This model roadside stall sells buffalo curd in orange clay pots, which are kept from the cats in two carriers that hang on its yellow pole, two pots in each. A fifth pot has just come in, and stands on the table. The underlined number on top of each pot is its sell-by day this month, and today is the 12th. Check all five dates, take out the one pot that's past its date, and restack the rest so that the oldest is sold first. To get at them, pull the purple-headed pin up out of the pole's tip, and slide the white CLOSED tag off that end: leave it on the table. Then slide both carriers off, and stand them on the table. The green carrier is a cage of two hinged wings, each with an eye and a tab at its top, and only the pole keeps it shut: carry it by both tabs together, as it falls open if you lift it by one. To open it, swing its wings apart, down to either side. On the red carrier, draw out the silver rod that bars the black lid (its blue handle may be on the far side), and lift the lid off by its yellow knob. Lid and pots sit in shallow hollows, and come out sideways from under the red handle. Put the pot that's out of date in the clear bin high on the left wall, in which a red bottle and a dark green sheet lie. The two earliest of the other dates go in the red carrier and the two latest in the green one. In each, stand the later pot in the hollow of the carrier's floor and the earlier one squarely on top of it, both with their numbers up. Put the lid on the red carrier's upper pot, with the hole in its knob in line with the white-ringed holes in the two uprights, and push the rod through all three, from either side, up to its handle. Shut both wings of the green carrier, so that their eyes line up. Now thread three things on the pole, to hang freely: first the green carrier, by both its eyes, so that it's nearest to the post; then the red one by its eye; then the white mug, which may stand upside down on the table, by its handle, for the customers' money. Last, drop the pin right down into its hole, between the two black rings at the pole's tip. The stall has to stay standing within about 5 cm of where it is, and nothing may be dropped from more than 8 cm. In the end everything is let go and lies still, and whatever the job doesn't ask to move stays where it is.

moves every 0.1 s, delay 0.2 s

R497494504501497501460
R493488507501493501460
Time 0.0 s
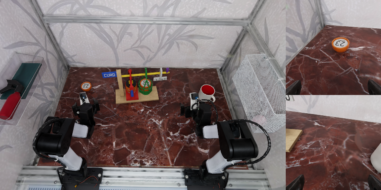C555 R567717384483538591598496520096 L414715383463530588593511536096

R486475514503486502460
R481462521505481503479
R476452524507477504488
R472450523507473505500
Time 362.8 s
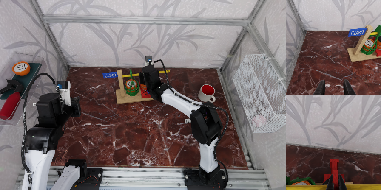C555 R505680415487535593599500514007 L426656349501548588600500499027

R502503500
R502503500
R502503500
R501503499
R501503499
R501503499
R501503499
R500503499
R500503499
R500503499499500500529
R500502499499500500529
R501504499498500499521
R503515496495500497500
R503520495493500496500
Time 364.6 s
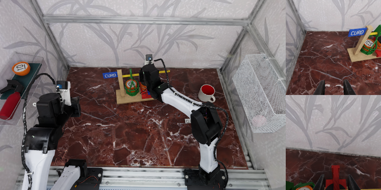C555 R505678416486532594599502514034 L426656349501548588600500499027

R509481460499500499540
R507477462500500500540
R519492474499502500522
R531511486497505499512
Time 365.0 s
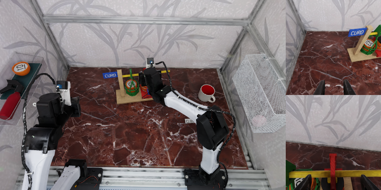C555 R507674405486535593599501514083 L426656349501548588600500499027

R541528492494506498500
R532523498496505498500
R532516500497505500500
R531511499499504501500
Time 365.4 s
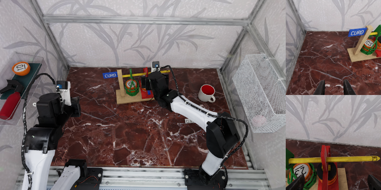C555 R517679401491539592600499510094 L426656349501548588600500499027

R537513498498504502500
R529509500499503502500
R528510500499502502500
R528512499499502502500
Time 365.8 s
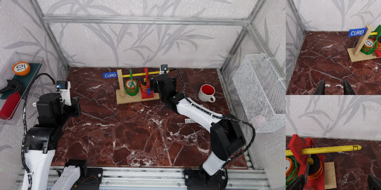C555 R528683400497542591600499503094 L426656349501548588600500499027

R535517498498502502500
R527511499
R526511500499502502500
R527511499499501501500
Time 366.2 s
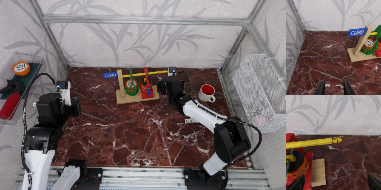C555 R539688399501545589600500498094 L426656349501548588600500499027

R533515498498502501500
R527512499
R526512499499501500500
R527513499499501500500
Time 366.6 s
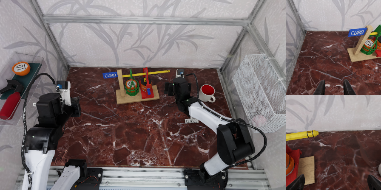C555 R550693399506548588600501493094 L426656349501548588600500499027

R533517498498501500500
R527512499
R526511500499501500500
R526512499499500500500
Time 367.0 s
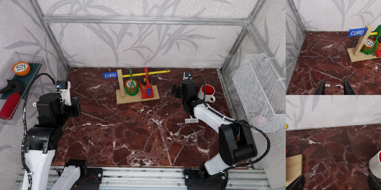C555 R561698398510551586599501488094 L426656349501548588600500499027

R532516499499501500500
R526513498
R526513499499500499500
R527513500499500499500
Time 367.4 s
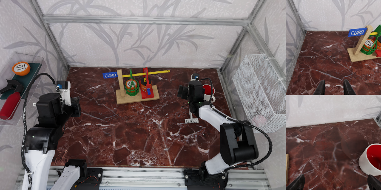C555 R572702397514553584598502483094 L426656349501548588600500499027

R532517500498501500500
R526516499
R525519499497500499500
R523523499496499499500
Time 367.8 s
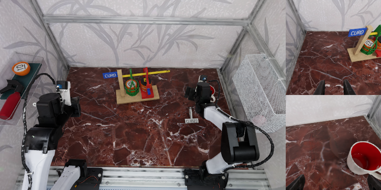C555 R583704396518553583597502478094 L426656349501548588600500499027

R524526499495499499500
R524527499495500499500
R513523499495498499500
R509520499496497500500
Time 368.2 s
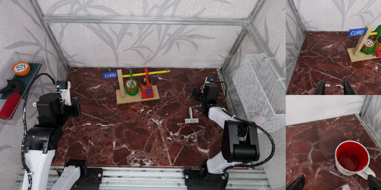C555 R591707396521555581597502474094 L426656349501548588600500499027

R508519499497497500500
R509519499496498500500
R508520499496498499500
R506520499496498499500
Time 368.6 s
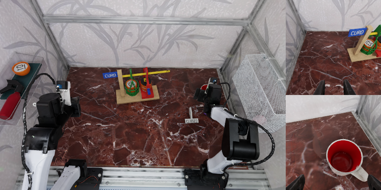C555 R595709396521555581596502474094 L426656349501548588600500499027

R506519499496498500500
R506518499497498500500
R507517499497499500500
R504516500497498500500
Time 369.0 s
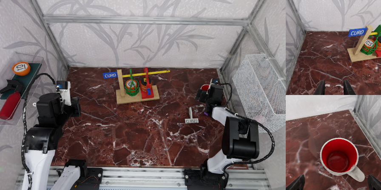C555 R598711396522557580596501473094 L426656349501548588600500499027

R501516499497498500500
R499515500497497500500
R498514500497497500500
R498514500497497499500
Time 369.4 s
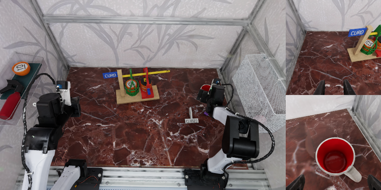C555 R599711396522557579596501472094 L426656349501548588600500499027

R499514499497498499500
R499512499
R499507499
R500503499
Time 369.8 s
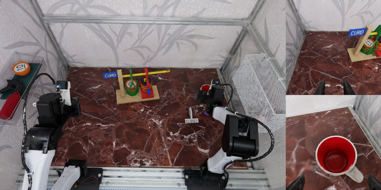C555 R599714396521558578596500474094 L426656349501548588600500499027

hold
hold
hold
hold
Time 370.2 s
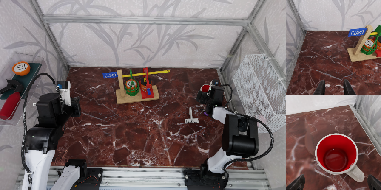C555 R599715395521559578597500474094 L426656349501548588600500499027

hold
R501509504500499501500
R503517508500498501500
R504524512500497500500
R504524515500497500500
R502511513502497500500
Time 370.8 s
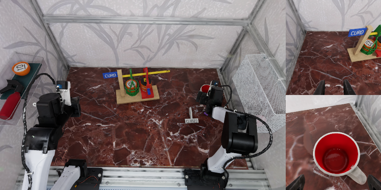C555 R600720397520560577597500475094 L426656349501548588600500499027

R499510513500497501500
R498510513498497502500
R498510516497498503500
R497510515496498503500
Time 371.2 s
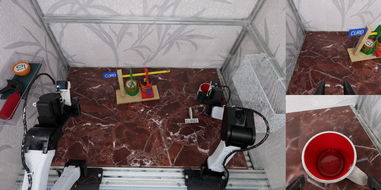C555 R602721401521555581597498476094 L426656349501548588600500499027

R497510512496499503500
R497509506496499503500
R497508505496499503500
R497507506496500503500
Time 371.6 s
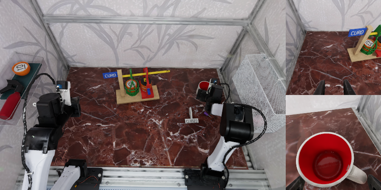C555 R603722406520555581597498478094 L426656349501548588600500499027

R498507509497500503500
R499507509497500503500
R498507507497500502500
R498506504497500502500
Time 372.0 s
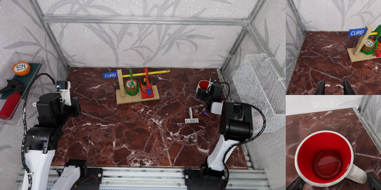C555 R603723408519556581598499478094 L426656349501548588600500499027

R498505502497500502500
R498505501497500502500
R498505501497500502500
R498505501497500502500
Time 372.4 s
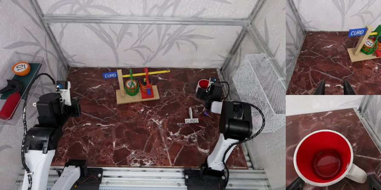C555 R603723409519556581598499478094 L426656349501548588600500499027

R498505500497500502500
R498505499498500502500
R498504499
R498504499
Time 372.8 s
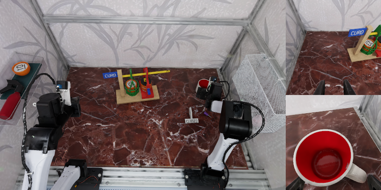C555 R603723409519557580598499478094 L426656349501548588600500499027

R498504499
R499502499
R500497501
R500494502
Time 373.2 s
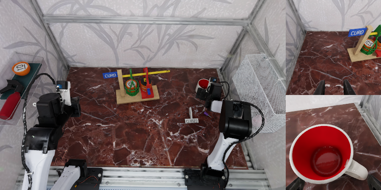C555 R603726408518560578597500477094 L426656349501548588600500499027

R500495502
R499494506502497499500
R498494509502494499500
R496493516502489499500
R495494522502485499500
R496494518501488498500
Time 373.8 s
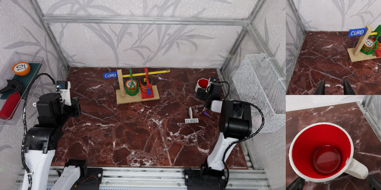C555 R602725410514560579598501481094 L426656349501548588600500499027

R495495516501487498500
R495495514501487498500
R495495515501487498500
R496496514501489498500
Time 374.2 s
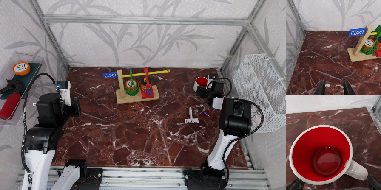C555 R601725415505559580600502492094 L426656349501548588600500499027

R496496509501492498500
R497496509501492498500
R497497509501492498500
R498497511501491498500
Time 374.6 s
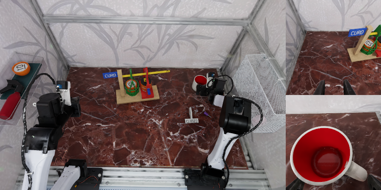C555 R600724418498559580600502501094 L426656349501548588600500499027

R498497510501491498500
R498497507501494498500
R499498504501496498500
R500498503501497498500
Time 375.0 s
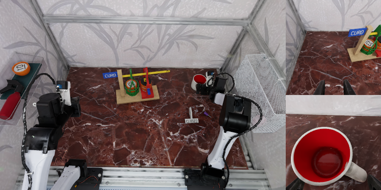C555 R600724421493559580600502507094 L426656349501548588600500499027

R500498503501498498500
R500498503501498498500
R500498503
R500498503
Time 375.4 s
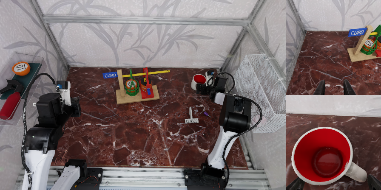C555 R599724421492559580600502508094 L426656349501548588600500499027

R500498502
R500498501
hold
hold
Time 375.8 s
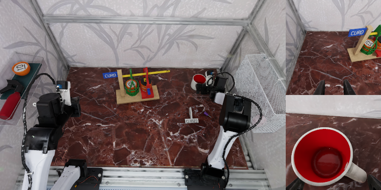C555 R599724421492559580600501510094 L426656349501548588600500499027

R501495491501504500500
R501492480501508500500
R502488466501513500500
R505478458501517500500
R505466463505518499500
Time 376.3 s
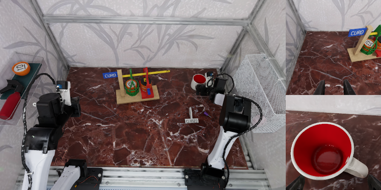C555 R599727415494562578600502507094 L426656349501548588600500499027

R503461466506521499500
R502466463505523499500
R502475466503522499500
R494482487502524500500
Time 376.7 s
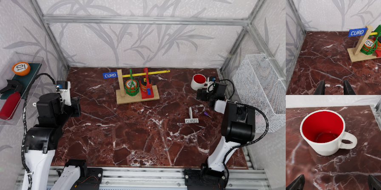C555 R598719404506561579600501491094 L426656349501548588600500499027

R486488506500526501500
R486494511499524501500
R487496518498525501500
R492502518497528501500
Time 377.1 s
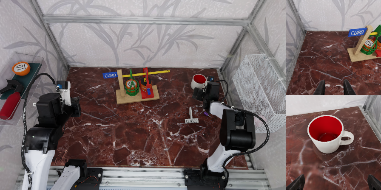C555 R590714405518559579597502477094 L426656349501548588600500499027

R493504517496527501500
R494505514496528501500
R498505510496530501500
R506504503496526500500
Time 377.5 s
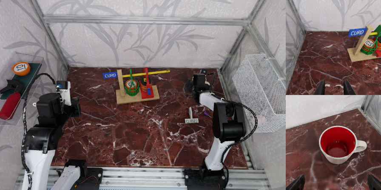C555 R584713415531561573591503459094 L426656349501548588600500499027

R509506499496527499500
R511507496495528498500
R510505497496524498500
R508505494496522498500
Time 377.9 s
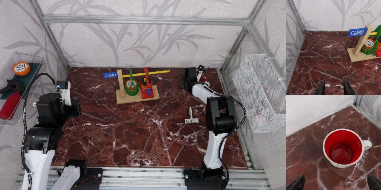C555 R583713421544564563580505440094 L426656349501548588600500499027

R508505491496521497500
R508503494497521497500
R507504493497518496500
R507504491496517496500
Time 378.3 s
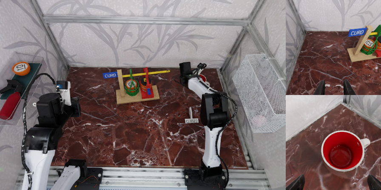C555 R582714424552565555569506428094 L426656349501548588600500499027

R507504492495518495500
R507502493496517495500
R507503489496513495500
R507504483495509494500
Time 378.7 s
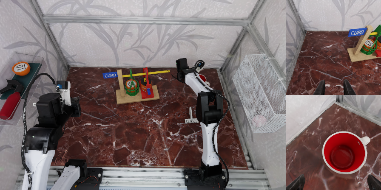C555 R582714427558567547559506419094 L426656349501548588600500499027

R508502484496507494500
R507499489498505494500
R506499491499504494500
R506498492499504494500
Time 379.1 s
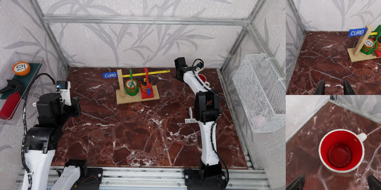C555 R583715425559568543555504417094 L426656349501548588600500499027

R505499493499504494500
R504500494499503496500
R503501497499501497500
R502501499
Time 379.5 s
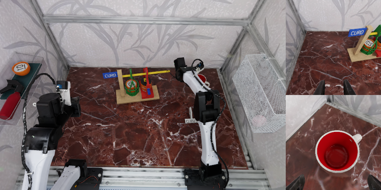C555 R583714423563566540553501415094 L426656349501548588600500499027

R501502499
R500502499
R500503500
R500503500
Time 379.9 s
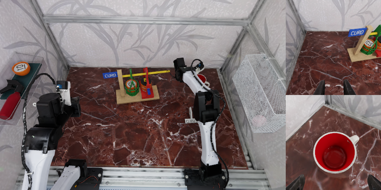C555 R584714423565565540552501415094 L426656349501548588600500499027

R500502500
hold
hold
hold
hold
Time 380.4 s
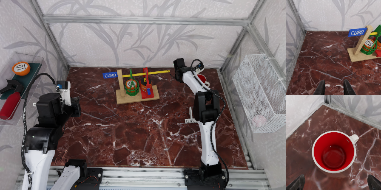C555 R584715423565565540552500415094 L426656349501548588600500499027

R502509504
R505518506
R509525509
R511529510
R509520509
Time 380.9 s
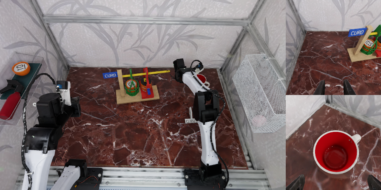C555 R584718424565565540553499415094 L426656349501548588600500499027

R513510510
R514503511
R514500513
R514499513
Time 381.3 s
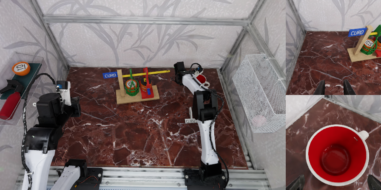C555 R587724426565565539553498415094 L426656349501548588600500499027

R512497513502500502500
R507495511502500502500
R505494511503500502500
R506495510502499503500
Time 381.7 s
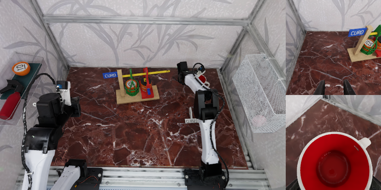C555 R591726427566565538552497415094 L426656349501548588600500499027

R508496510502499503500
R510496510502500503500
R508496510503500502500
R505495509503500502500
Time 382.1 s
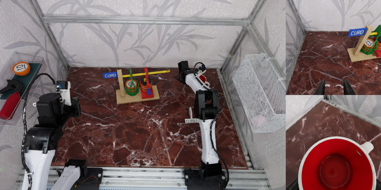C555 R593726429565565539553497415094 L426656349501548588600500499027

R502495507502499502500
R501495507502499502500
R501495506502500502500
R501495506503500502500
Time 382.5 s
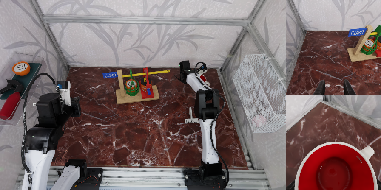C555 R594726429566565539553497415094 L426656349501548588600500499027

R501496505502500502500
R501498502
R501497502
hold
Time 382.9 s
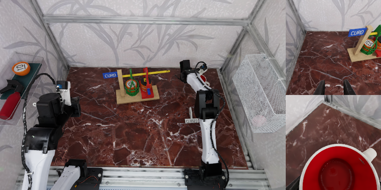C555 R594725431565565540553499415094 L426656349501548588600500499027

hold
hold
hold
R499500499500500500473
R499500500500500500473
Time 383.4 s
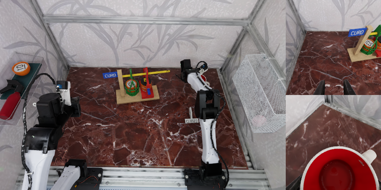C555 R594725431564565540553500415094 L426656349501548588600500499027

R499500500500500500483
R499500500500500500483
R499500500500500500483
R500490500
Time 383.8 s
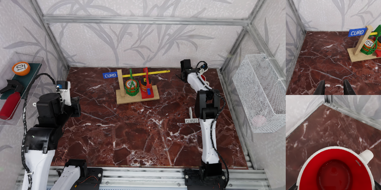C555 R595725431564565540553500415085 L426656349501548588600500499027

R500479499
R496466497502496498490
R493453496505492495490
R489452494509486492490
R484449493512480490490
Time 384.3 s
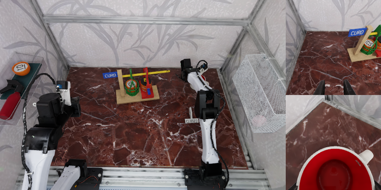C555 R594724430563567539555497417085 L426656349501548588600500499027

R479447499516476489490
R476445507520475489490
R476443512523474489490
R477440513525474489490
